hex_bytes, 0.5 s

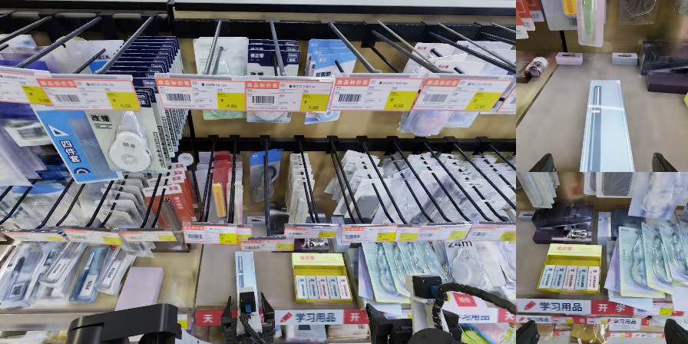R 259 522 182, -3 54 84, 100 -2 4, 93. L -16 666 251, -11 26 96, 99 -1 12, 72. Camera 737, 1 70 72, 100 -2 0

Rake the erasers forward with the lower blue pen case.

80080080080080080000072F80984C7FB872829396
